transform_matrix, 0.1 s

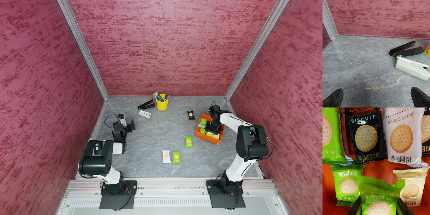R 343 -297 50, 12 -7 -99, -41 -91 1, 38. L 397 315 115, 96 5 -28, 7 -100 5, 92. Camera -131 74 893, 64 -1 -77, -1 -100 1
right matrix: 0.906 -0.406 0.117 0.343 -0.401 -0.914 -0.068 -0.297 0.134 0.015 -0.991 0.050; gripper: 0.038
left matrix: 0.277 0.067 0.959 0.397 0.069 -0.996 0.050 0.315 0.958 0.052 -0.281 0.115; gripper: 0.092

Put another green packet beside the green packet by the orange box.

right matrix: 0.903 -0.407 0.137 0.343 -0.401 -0.914 -0.067 -0.299 0.152 0.006 -0.988 0.117; gripper: 0.037
left matrix: 0.277 0.068 0.958 0.397 0.069 -0.996 0.051 0.315 0.958 0.052 -0.281 0.115
